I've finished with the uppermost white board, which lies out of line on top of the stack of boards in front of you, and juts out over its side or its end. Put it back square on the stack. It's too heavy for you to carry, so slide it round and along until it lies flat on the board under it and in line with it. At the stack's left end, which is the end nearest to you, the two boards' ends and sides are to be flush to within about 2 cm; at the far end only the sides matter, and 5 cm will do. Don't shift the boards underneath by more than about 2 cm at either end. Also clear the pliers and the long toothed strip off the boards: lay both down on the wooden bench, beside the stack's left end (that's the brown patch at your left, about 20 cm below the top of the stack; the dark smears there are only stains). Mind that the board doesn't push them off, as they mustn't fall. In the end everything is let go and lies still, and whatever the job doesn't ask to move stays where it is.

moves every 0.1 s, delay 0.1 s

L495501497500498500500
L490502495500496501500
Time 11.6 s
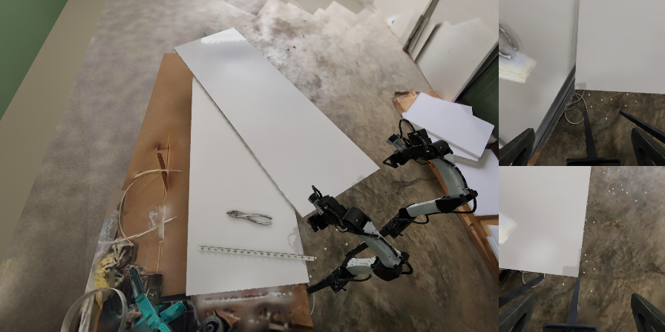C558 R683774432470588537577500563094 L575773352473587541582498557094

L478505489501492502467
L466508483502488503467
L470507486502490504482
L469505488503491505500
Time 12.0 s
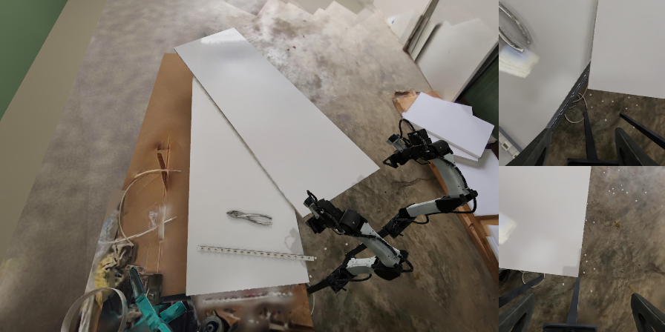C558 R683774432470588537577500563094 L570775347470587538576498565062

L465503488503490506500
L459504483504487507500
L456505483504487507500
L454507483503486507500
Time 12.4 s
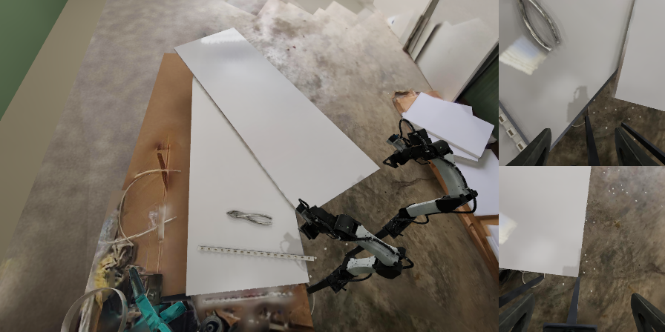C558 R683774432470588537577500563094 L562777343463586536568499573062

L454507484503486507500
L453507483503485507500
L452507481503484507500
L451506480504483507500
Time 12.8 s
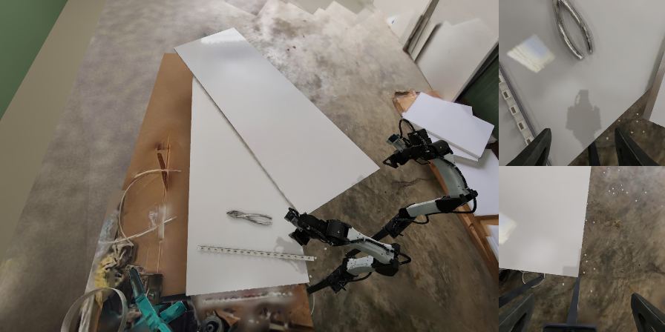C558 R683774432470588537577500563094 L550780337455583532558500581062

L451506479504483507500
L451506478504482507500
L452506478503482507500
L451506478503482508500
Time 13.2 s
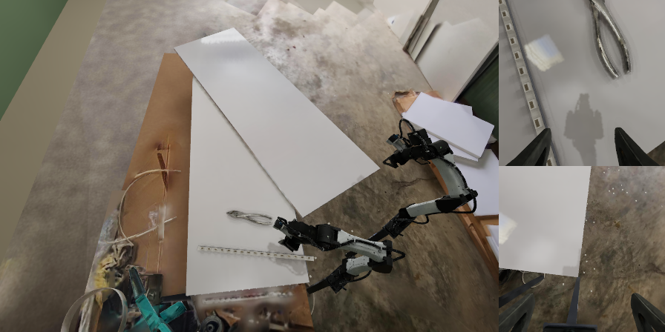C558 R683774432470588537577500563094 L536783330446580525543500590062

L452506477503482508500
L454505478503483507500
L464503482503486506500
L468501485503488506500
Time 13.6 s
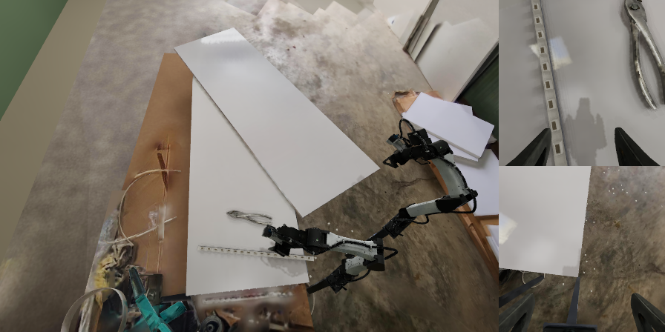C558 R683774432470588537577500563094 L525786324441578519530500595062

L471496486503489507500
L472495486502489507500
L474496487502490506500
L477494489502491506500
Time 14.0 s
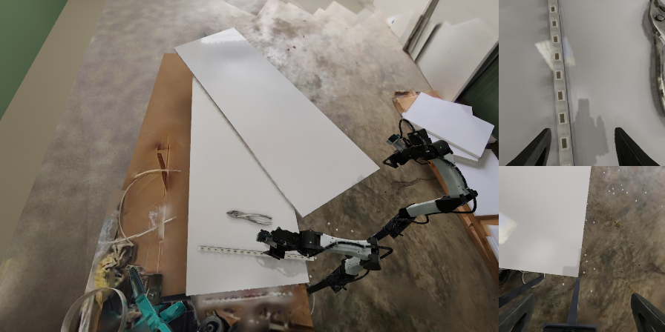C558 R683774432470588537577500563094 L519789321438577514522499598062

L479491490502492506500
L479490490502493507500
L479489490501493507500
L479489490501493507500
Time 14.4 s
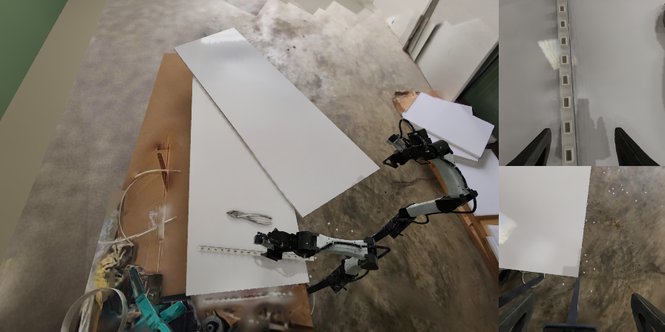C558 R683774432470588537577500563094 L516791319437577511516499599062

L480488491501493507500
L483487492501494506500
L485486493501495506500
L486486494501496506500
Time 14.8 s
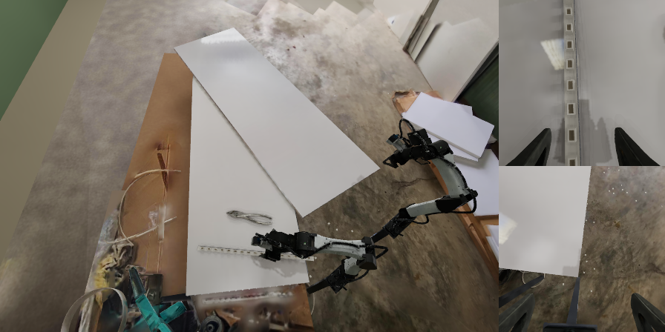C558 R683774432470588537577500563094 L514792318436576509514499599062

L488487494501496506500
L488488494501496506500
L488488494501496505500
L488488494501497505500
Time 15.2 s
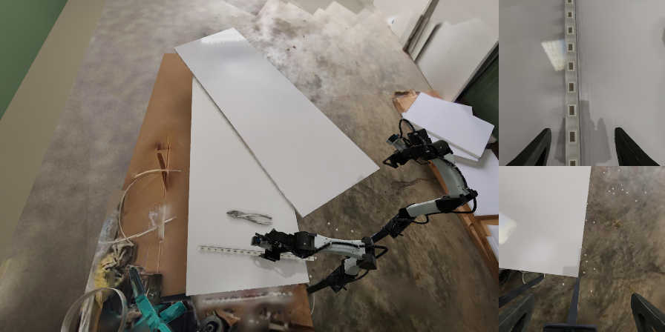C558 R683774432470588537577500563094 L513791318436576509513499599062

L489488494501497505500
L489489494501497505500
L489489495501497505500
L489489495501497505500
L489489495501497505500
L489489495501497505500
L489489495501497505500
L490489496501497505500
L493492497501498503500
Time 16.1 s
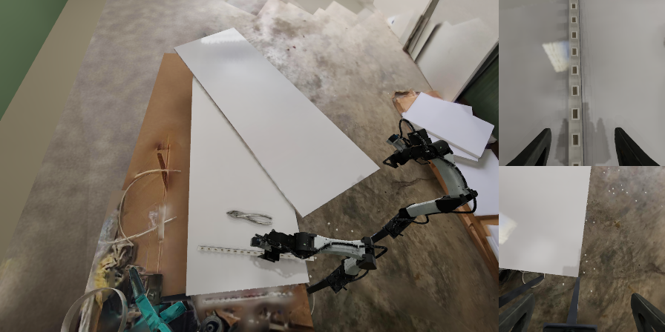C558 R683774432470588537577500563094 L512790317434574508511499599062

L496496499
L498498499
hold
hold
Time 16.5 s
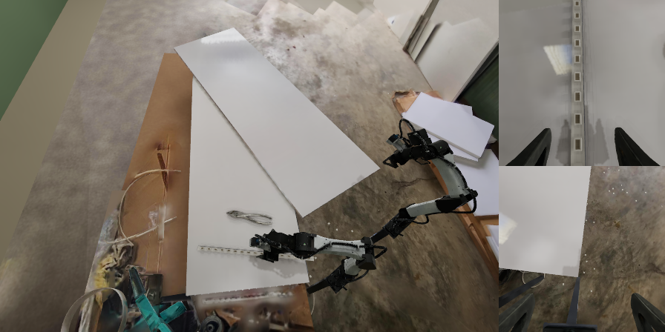C558 R683774432470588537577500563094 L510789316432573508510499599062

hold
L499502499
L499505498500499499500
L499506498
L499509499
L499510498499500498500
L499511498
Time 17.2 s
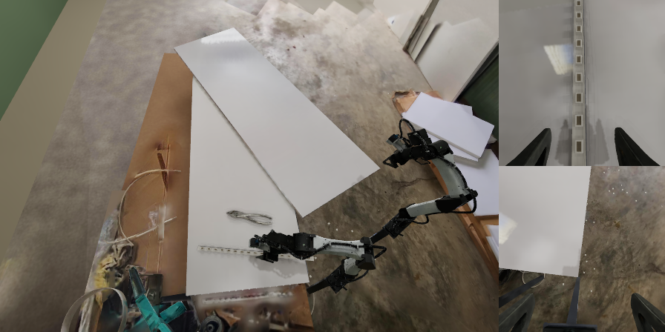C558 R683774432470588537577500563094 L510789316432573508510498600062

L500514497499500496500
L500515497499500496500
L501515498499500496500
L501514498499500496500
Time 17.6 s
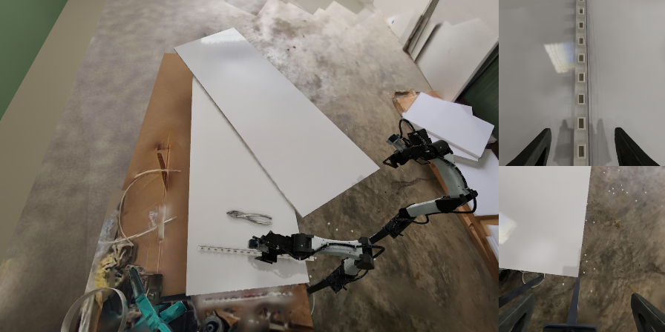C558 R683774432470588537577500563094 L509791315434574507509498600062

L502515498499500496500
L502515498499500496500
L502516498499500496500
L502517499499500496500
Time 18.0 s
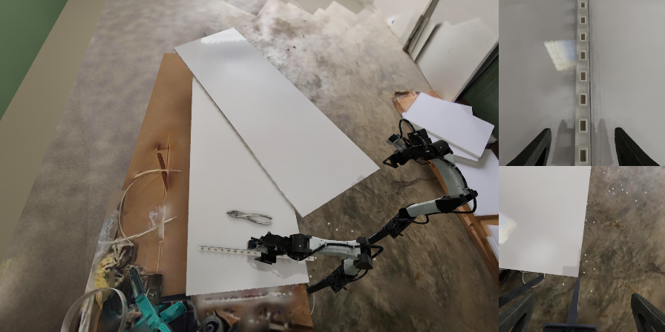C558 R683774432470588537577500563094 L508793315435575507508498600062

L503517499499500496500
L503519499499500495500
L503520499499500495500
L503521499499500495500
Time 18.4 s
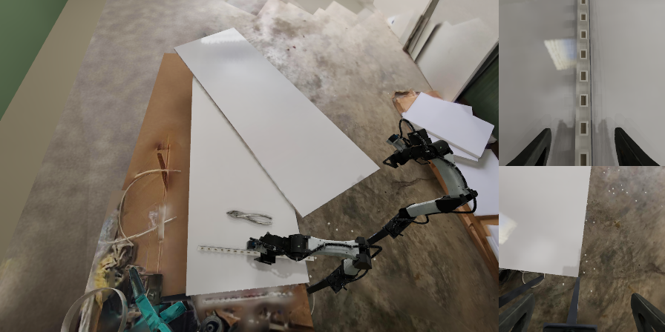C558 R683774432470588537577500563094 L508795315436576507508498600062

L504521499499500494500
L504522499499500494500
L505522499499500494500
L505522499499500494500
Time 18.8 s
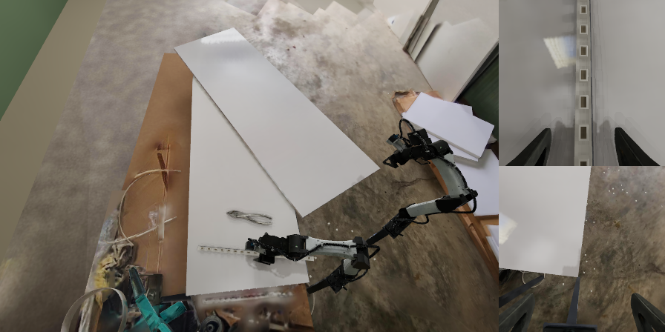C558 R683774432470588537577500563094 L507797315437577506508499600062

L505522499499500494500
L505522499499500494500
L505523499499500494500
L506523499499500494500
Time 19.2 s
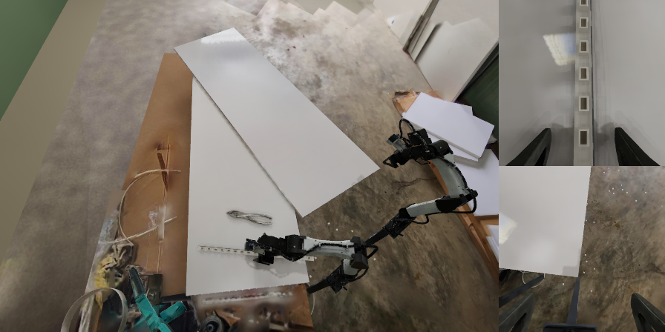C558 R683774432470588537577500563094 L507800315439579506508499600062

L506523499499500494500
L506525499499500493500
L507528499499500492500
L508530499499500491500
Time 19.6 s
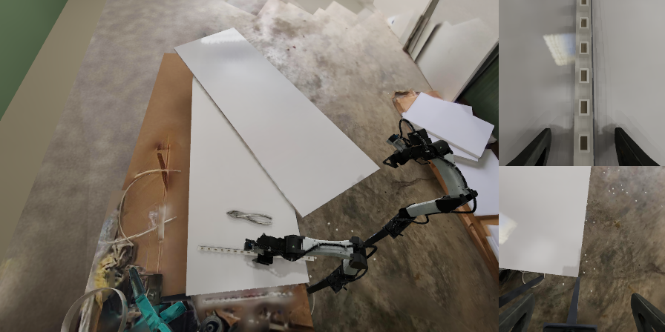C558 R683774432470588537577500563094 L506800315439579506508499600062

L509533499499501490500
L500500500500500500500
L500500500
hold
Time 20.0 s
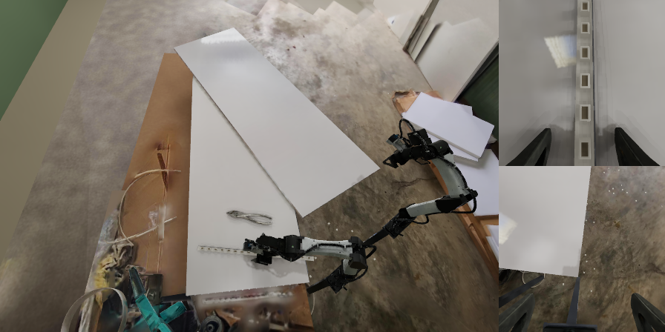C558 R683774432470588537577500563094 L505800315437578506508499600062

hold
L502502500500500499460
L502502500500500499460
L502502500500500499460
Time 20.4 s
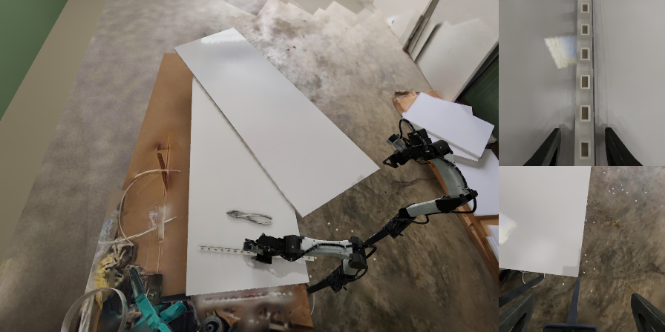C558 R683774432470588537577500563094 L505800315437578506508499600033

L502503500500500499477
L502503500500500499482
L502502500500500499482
L502503500500500499482
L502502500
L502503500
L502503500
L502502500
L502503500
L502503500
L502503500
L502502500
L502503500
L502503500
L502503500
L502502500
L502503500
L502502500
L502502500
L502502500
L502502500
L502503500
L502503500
L502502500
L502503500
L502503500
L502503500
L502502500
L502503500
L502498499
L502493497
L502480492
L502467487
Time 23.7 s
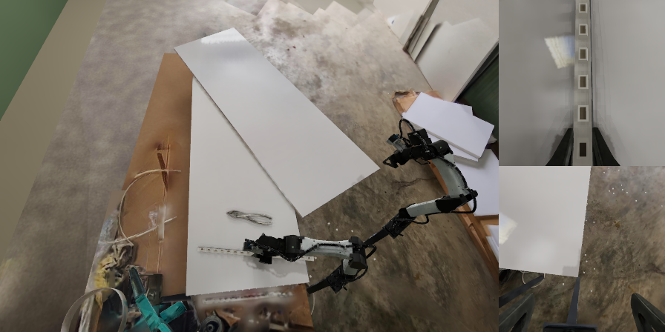C558 R683774432470588537577500563094 L505799314437578505507499600019

L503458479
L506458472499502497490
L510472468499504495490
L512484466499505493490
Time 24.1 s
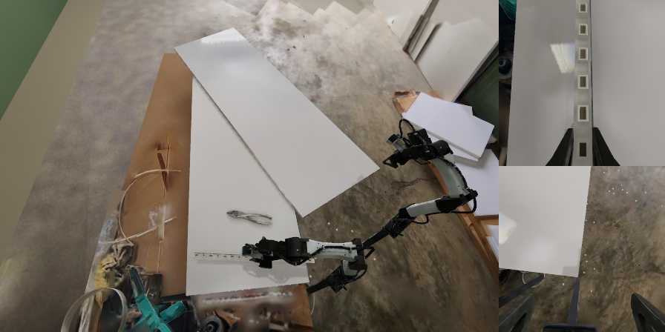C558 R683774432470588537577500563094 L502783305433574502502499600019

L513496474500507492490
L511502474500508493490
L509504473500508494490
L508503472501508496490
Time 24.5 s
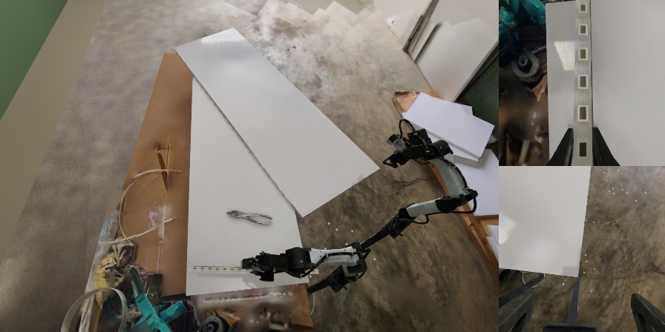C558 R683774432470588537577500563094 L504780292435576501501500600019

L507504469501508497490
L506505470501509498490
L505507469501509498490
L503505483501509499490
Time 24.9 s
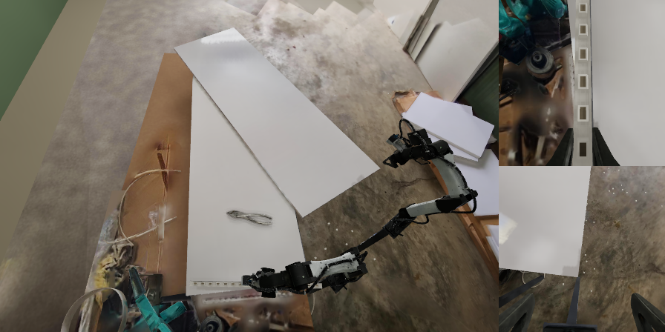C558 R683774432470588537577500563094 L505781278437577501501499600019

L503505483501509499490
L503504481501510499490
L503505472501509499490
L504505479501508499490
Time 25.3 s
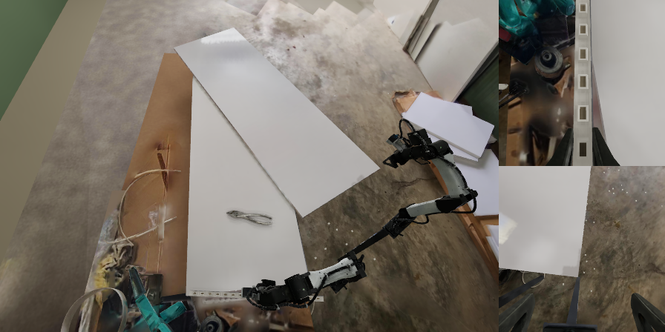C558 R683774432470588537577500563094 L505783268437577502503500600019

L505509482502508499490
L504511483502509499490
L502511482502509500490
L502522481502508499490
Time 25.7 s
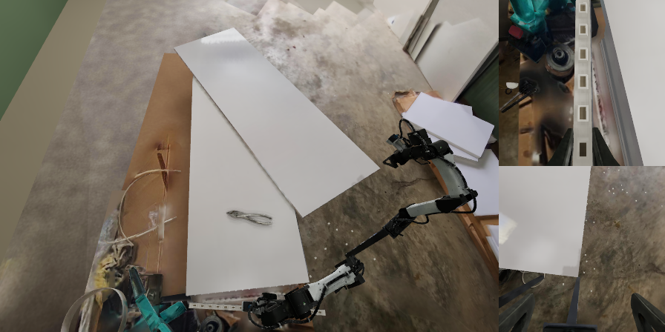C558 R683774432470588537577500563094 L506786257437578503504500600019

L502531488502508499490
L499527498502508500490
L497535506502508501490
L494535509501507503490
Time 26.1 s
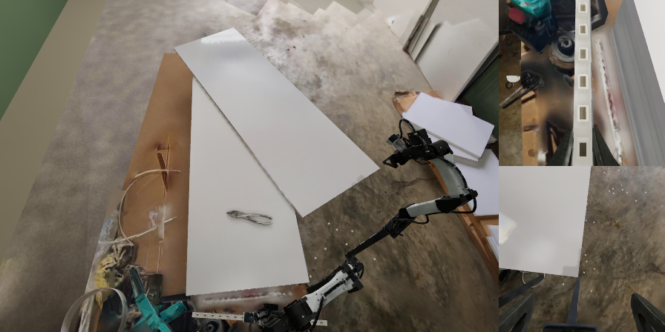C558 R683774432470588537577500563094 L507793250440580504505498600019

L495536511501507504490
L494517510499506506490
L492504510498506509490
L491497510497506510490
